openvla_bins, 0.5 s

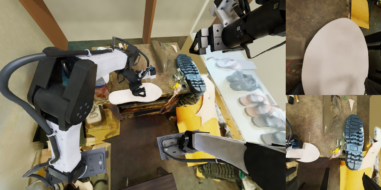R 207 -155 364, -18 -8 98, 97 -16 16, 92. L -5 -35 600, 46 48 75, 22 75 -62, 92. Camera 557, 9 -41 -91

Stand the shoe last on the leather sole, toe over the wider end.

126 105 184 107 104 148 255 121 106 109 135 122 128 255
